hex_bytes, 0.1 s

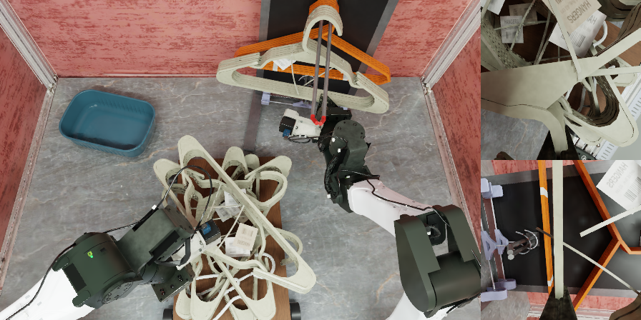R 199 715 517, -7 11 99, 7 -99 12, 4. L -99 720 138, 33 93 17, 53 -3 -84, 7. Camera 913, 1 89 45, 100 -1 0

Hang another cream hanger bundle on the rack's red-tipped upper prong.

7B47BF8767E38067EAFFF81C8037C87FE81A801FFF
